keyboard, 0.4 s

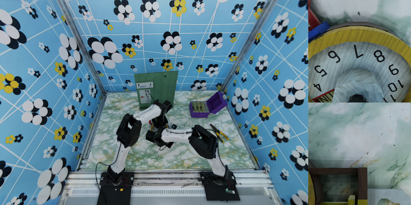R 99 868 379, 38 80 46, 76 1 -65, 15. L 28 832 454, 1 100 1, 94 -1 33, 20. Camera 893, -1 77 64, 100 2 0

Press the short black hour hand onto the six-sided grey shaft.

R> x15 L> x20
